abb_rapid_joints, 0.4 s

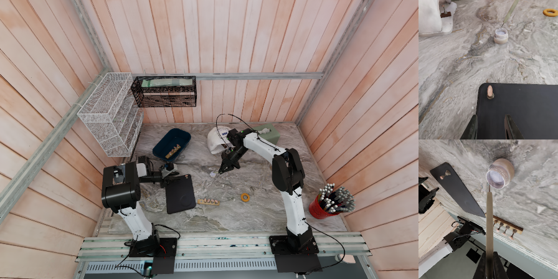R joints 28 127 107 -74 -46 34, 310 -1 108, -39 61 -69, -27 -79 -55, 7. L joints 14 106 50 -29 62 87, 318 229 49, 24 -85 -47, -97 -26 -4, 29. Camera -113 62 871, 64 -1 -77, -2 -100 0
T_ROB_R: MoveAbsJ [27.8,127.2,106.6,-73.8,-46.3,34.2], vmax, fine, tool0;
T_ROB_R: g_MoveTo 7.0;
T_ROB_L: MoveAbsJ [13.6,105.9,49.7,-28.7,62.4,87.4], vmax, fine, tool0;
T_ROB_L: g_MoveTo 28.8;

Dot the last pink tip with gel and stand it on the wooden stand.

T_ROB_R: g_MoveTo 0.0;
T_ROB_L: MoveAbsJ [14.4,107.2,50.7,-30.8,63.3,87.6], vmax, fine, tool0;
T_ROB_L: g_MoveTo 29.3;
